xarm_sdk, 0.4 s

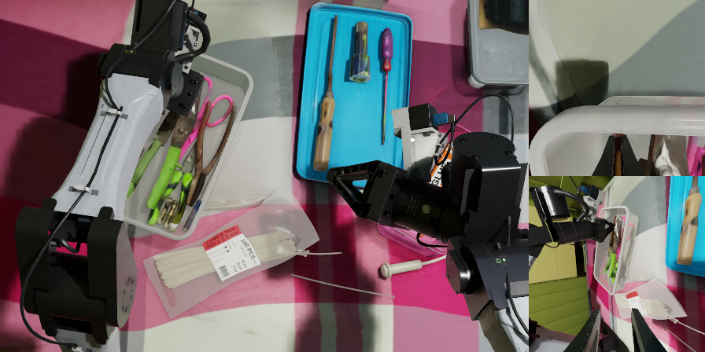R 329 -68 181, 37 75 -55, -3 -58 -81, 32. L 497 183 18, 25 7 -97, -38 -91 -17, 8. Camera 227 27 861, 15 0 -99, 2 -100 0
right.set_servo_cartesian([328.6, -68.0, 181.3, -124.2, -10.9, -18.8])
right.set_gripper_position(293)
left.set_servo_cartesian([497.5, 183.4, 18.1, -170.3, -11.5, -24.5])
left.set_gripper_position(73)

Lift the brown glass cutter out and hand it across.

right.set_servo_cartesian([328.7, -68.0, 181.1, -124.2, -11.0, -18.7])
right.set_gripper_position(291)
left.set_servo_cartesian([490.1, 180.2, 49.0, -170.3, -10.7, -24.4])
left.set_gripper_position(0)
